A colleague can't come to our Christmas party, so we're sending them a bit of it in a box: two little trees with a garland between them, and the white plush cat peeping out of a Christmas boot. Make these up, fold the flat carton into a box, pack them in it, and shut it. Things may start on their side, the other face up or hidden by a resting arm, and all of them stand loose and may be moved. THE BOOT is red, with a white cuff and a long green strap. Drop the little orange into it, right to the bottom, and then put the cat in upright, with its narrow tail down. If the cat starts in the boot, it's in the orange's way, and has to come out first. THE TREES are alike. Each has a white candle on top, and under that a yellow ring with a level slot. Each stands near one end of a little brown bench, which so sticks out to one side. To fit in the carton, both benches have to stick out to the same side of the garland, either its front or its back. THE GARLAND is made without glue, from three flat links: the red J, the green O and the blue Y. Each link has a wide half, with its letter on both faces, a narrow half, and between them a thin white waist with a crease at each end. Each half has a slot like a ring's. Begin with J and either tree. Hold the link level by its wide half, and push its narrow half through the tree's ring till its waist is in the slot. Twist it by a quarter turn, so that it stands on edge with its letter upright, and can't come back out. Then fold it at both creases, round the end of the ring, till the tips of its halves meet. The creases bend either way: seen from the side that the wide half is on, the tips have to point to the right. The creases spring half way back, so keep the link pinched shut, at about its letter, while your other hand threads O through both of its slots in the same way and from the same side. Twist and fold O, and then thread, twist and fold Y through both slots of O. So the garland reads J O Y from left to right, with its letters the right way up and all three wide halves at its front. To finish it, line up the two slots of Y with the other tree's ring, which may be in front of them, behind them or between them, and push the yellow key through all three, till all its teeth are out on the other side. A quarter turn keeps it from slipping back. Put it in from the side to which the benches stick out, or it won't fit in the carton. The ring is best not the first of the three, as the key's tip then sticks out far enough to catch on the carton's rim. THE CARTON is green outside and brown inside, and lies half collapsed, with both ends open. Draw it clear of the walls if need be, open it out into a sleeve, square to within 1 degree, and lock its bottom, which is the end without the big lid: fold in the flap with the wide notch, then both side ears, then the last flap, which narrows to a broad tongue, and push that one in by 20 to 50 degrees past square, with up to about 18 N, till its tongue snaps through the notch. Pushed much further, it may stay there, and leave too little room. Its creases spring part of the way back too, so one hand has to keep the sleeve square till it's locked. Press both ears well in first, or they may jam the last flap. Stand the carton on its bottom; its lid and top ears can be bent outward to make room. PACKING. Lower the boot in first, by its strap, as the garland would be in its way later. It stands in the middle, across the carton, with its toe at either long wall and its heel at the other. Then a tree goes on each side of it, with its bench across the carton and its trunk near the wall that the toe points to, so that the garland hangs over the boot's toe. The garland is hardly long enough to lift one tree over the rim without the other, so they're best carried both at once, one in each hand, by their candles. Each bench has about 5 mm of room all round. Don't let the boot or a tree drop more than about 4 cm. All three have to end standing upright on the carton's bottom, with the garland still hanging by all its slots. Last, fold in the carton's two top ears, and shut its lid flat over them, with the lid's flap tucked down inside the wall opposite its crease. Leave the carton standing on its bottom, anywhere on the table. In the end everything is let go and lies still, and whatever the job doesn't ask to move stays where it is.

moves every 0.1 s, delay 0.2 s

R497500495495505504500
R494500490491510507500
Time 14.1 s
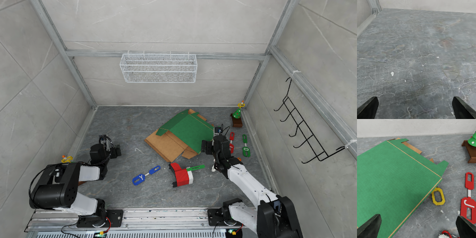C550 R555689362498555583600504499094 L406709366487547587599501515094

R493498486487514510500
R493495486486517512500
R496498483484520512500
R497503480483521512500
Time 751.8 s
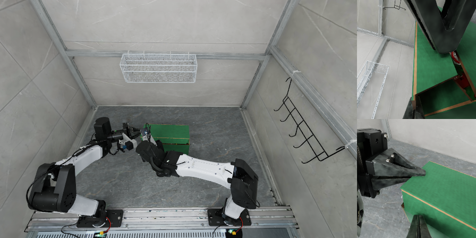C550 R469667345460548579589500545000 L463667362593513534499594466002

R520526514498507491500 L506491486501511497499
R521526517499508491500 L507491485501511497499
R522526519499509491500 L507491484501512496499
R523526521499509491500 L507491483500512496499
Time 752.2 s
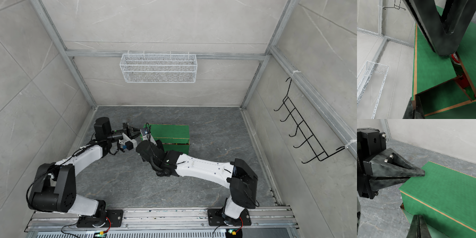C550 R469667345460548579589500545000 L463667362593513534499594466002

R524525522500510491500 L508491482500513496499
R525524523500510491500 L508491481500514496499
R526523524500511491500 L508491480500514496499
R526523523500511491500 L508491480500514496499
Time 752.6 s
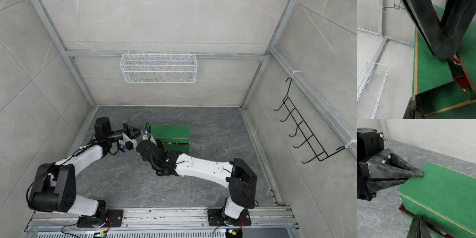C550 R469668346461547579589500545000 L463667362593513534499594466002

R526523521500510491500 L508491480500514496499
R526523520500510491500 L508491480500514496499
R526523520500510491500 L508491480500514496499
R526523520499510491500 L508491480500514496499
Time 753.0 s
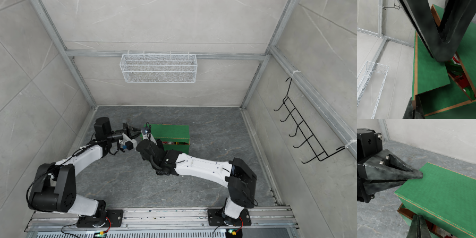C550 R469668347461547579590500544000 L463667362593513534499594466002

R526523520499510491500 L508491480500514496499
R526523520499510491500 L508491480500514496499
R526523520500510491500 L508491480500514496499
R524521520500510492500 L508493481502513496499
R523519519500509494500 L508494482503513496499
R521517518501509495500 L507496482505512496499
R519516517501509496500 L507498483506512496499
R518513517502508497500 L507499483507511497499
R516510516502508498500 L506500484507511497499
R516510516503508499500 L506500484507511497499
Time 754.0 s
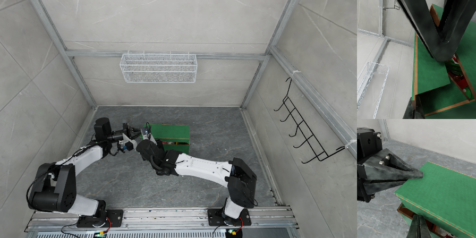C550 R469669347461547579589499545000 L463668362593512534499595469002

R516510516503508499500 L506500485507511497499
R516509516503509499500 L506500485507511497499
R516508516502509498500 L506500485507511497499
R516508516502508498500 L506500485507511497499
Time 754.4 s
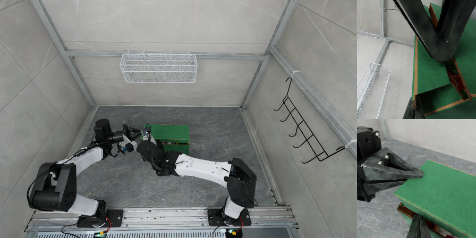C550 R469670347461547579589500545000 L463668362593510535500596472002

R516507516503508498500 L506500485507511498499
R516506516503508499500 L506499485505511498499
R516505516503509499500 L506499485504511498499
R516505516503509499500 L506499485504511498499
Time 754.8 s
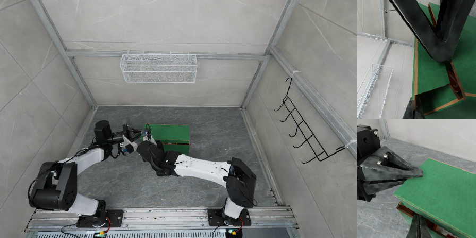C550 R469671347461548579589499545000 L463669362593509535500597475002

R517505516503508499500 L506499485504511498499
R516505516503508499500 L506499485504511498499
R516504516503509499500 L506499485504511498499
R516504516503508499500 L506498485504511498499
R517504516503509499500 L506498485504511498499
R516505515503508499500 L506499485505511498499
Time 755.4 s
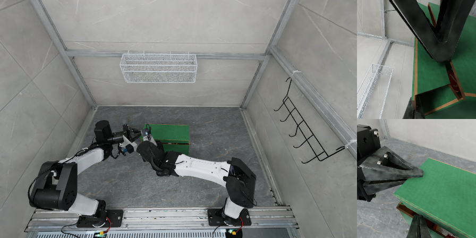C550 R469671347461548579589499545000 L463669362593509535500597476002

R516505515503508499500 L506500485506510498499
R515505514503508499500 L506501486507510498499
R515505514502508499500 L506501486507510498499
R514506513502507499500 L505501486508510498499
R514506513502507499500 L505502487508510498499
R514506512502507499500 L505503487509510499499
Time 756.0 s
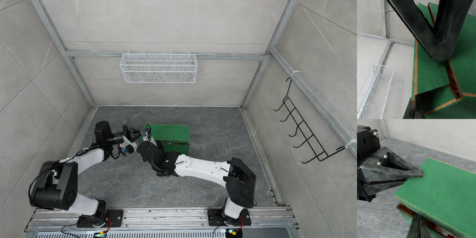C550 R469671347461548579589499545000 L463669362593508535500597477002

R514507512502507499500 L505503487510510499499
R514508512502507499500 L505504487511510499499
R513508512502507499500 L505505487512509500499
R513509511502507499500 L505505487513509500499
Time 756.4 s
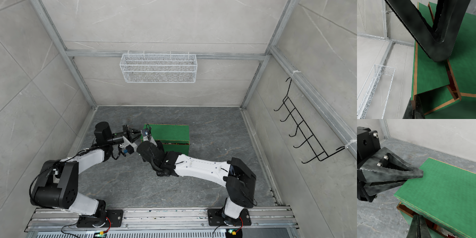C550 R469671347461548579589499545000 L463669362593506536501598479002

R513509511502507499500 L505505487513509500499
R513509511502506499500 L505505488512509500499
R513509511502506499500 L505503489510509501499
R513509510501506498500 L504502489509508501499
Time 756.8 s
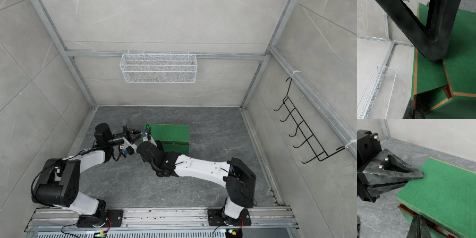C550 R469671346460547579589500545000 L463670361593504536502599484002

R513508509501506498500 L504502490508508501499
R512508509501505498500 L504502490508508501499
R512508508501505498500 L504502490508507501499
R512508508501505498500 L504502491508507501499
R512508508501505498500 L504502490508507501499
R512508508501505498500 L504502490508507501499
R512508508501505498500 L504502490508507501499
R512508508501505498500 L504502490508507501499
R512508508501505498500 L504502490508507501499
R512508508501505498500 L504502490508507501499
R512508508501505498500 L504502490508507501499
R510507504500504498500 L503501492507507501499
R509505500500504499500 L503501493506506501499
R507503497500503499500 L502501494506505501499
R506501493 L502500496505504501499
